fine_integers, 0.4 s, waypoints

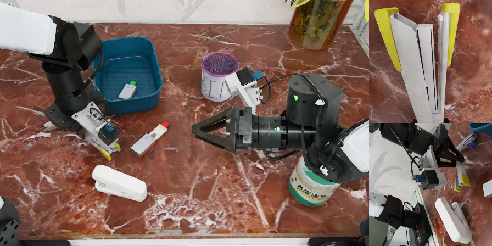R 182 -19 142, 16 97 -17, 43 -22 -87, 38. L 264 224 37, 1 0 -100, -77 64 -1, 17. Camera -164 24 571, 65 -2 -76, -1 -100 2
18206,-1859,14163,-17403,-2807,-4707,3815,26405,22412,3730,-13270,28358,-109,1710

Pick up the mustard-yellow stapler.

18189,-1862,14181,-17396,-2817,-4689,3754,24473,17863,10009,-14627,25755,-3673,1508
